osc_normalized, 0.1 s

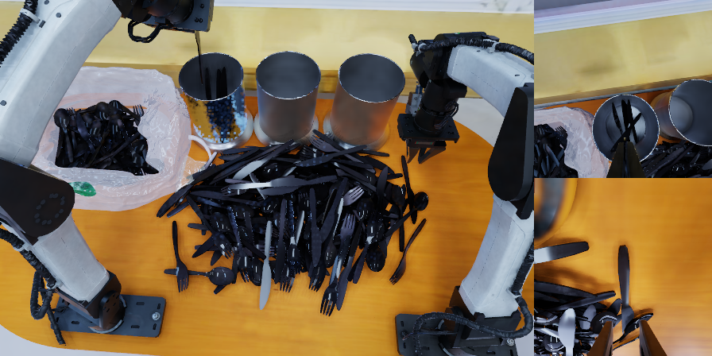R 338 -264 48, -19 0 -98, 1 -100 0, 21. L 422 162 309, 67 -7 -74, -13 -99 -1, 1. Camera -97 -1 711, 48 5 -87, 7 -100 -2

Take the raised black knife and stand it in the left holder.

[0.002, 0.000, -0.041, 0.000, -0.016, 0.000, 0.57, -0.001, -0.001, -0.099, 0.000, 0.003, 0.006, 1.00]
